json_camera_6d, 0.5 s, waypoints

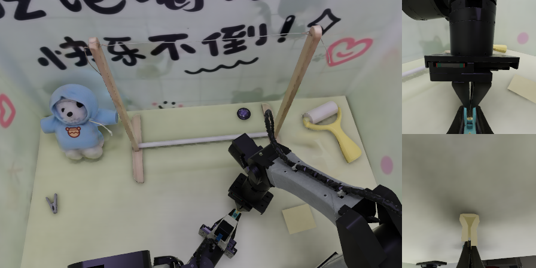R 108 200 809, -22 63 74, 81 55 -23, 2. L 87 208 764, 59 -67 44, 80 54 -25, 15. Camera 852, -1 -43 -90
{"right": {"position": [0.108, 0.200, 0.809], "rotation": [0.550, -0.550, 0.628, 0.806, 0.546, -0.227], "gripper": 0.002}, "left": {"position": [0.087, 0.208, 0.764], "rotation": [0.069, -0.501, -0.863, 0.801, 0.543, -0.251], "gripper": 0.015}}

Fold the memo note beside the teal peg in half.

{"right": {"position": [0.108, 0.200, 0.810], "rotation": [0.550, -0.555, 0.624, 0.806, 0.549, -0.222], "gripper": 0.002}, "left": {"position": [0.087, 0.210, 0.769], "rotation": [0.047, -0.499, -0.865, 0.802, 0.535, -0.265], "gripper": 0.000}}
